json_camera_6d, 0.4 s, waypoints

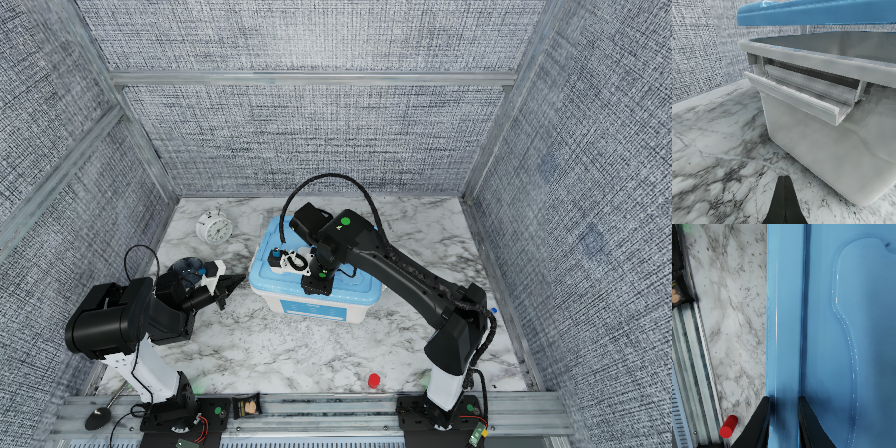R -62 148 731, -34 58 74, 15 -74 65, 20. L -271 153 888, 78 -38 50, 61 62 -49, 0. Camera 877, 0 -64 -77
{"right": {"position": [-0.062, 0.148, 0.731], "rotation": [-0.927, -0.336, -0.164, 0.154, -0.743, 0.652], "gripper": 0.020}, "left": {"position": [-0.271, 0.153, 0.888], "rotation": [0.122, -0.688, -0.715, 0.611, 0.620, -0.492], "gripper": 0.000}}

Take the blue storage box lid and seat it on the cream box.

{"right": {"position": [-0.066, 0.160, 0.740], "rotation": [-0.934, -0.317, -0.162, 0.144, -0.753, 0.642], "gripper": 0.000}, "left": {"position": [-0.271, 0.153, 0.888], "rotation": [0.121, -0.689, -0.714, 0.611, 0.619, -0.494], "gripper": 0.000}}
